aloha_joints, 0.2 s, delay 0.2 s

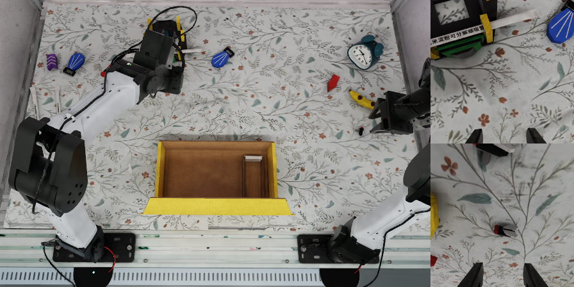R joints -27 112 83 -68 -14 66, 317 -417 64, 2 26 -97, -100 6 -1, 39. L joints -23 110 78 -28 -1 -10, 437 124 90, 50 -18 -85, -23 -97 7, 36. Camera -6 11 867, 31 -1 -95, 1 -100 1
[-0.401, 1.911, 1.363, -0.482, -0.022, -0.180, 0.39, -0.465, 1.948, 1.453, -1.192, -0.248, 1.159, 0.43]

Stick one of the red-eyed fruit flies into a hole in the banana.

[-0.401, 1.911, 1.363, -0.482, -0.022, -0.180, 0.39, -0.465, 1.959, 1.382, -1.111, -0.250, 1.181, 0.44]
